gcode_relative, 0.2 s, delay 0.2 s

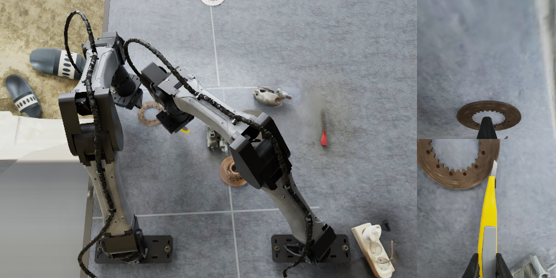R 341 118 52, 6 5 -100, 67 -74 0, 18. L 412 246 30, -11 -19 -97, 91 -40 -2, 0. Camera -34 29 926, 35 1 -94, 0 -100 -1

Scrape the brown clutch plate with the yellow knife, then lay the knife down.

T1 G91 G1 X-0.2 Y0.0 Z-6.1 A0.0 B0.0 C0.0 S0.0
T2 G91 G1 X0.2 Y-0.2 Z-4.8 A0.2 B0.2 C0.0 S0.3
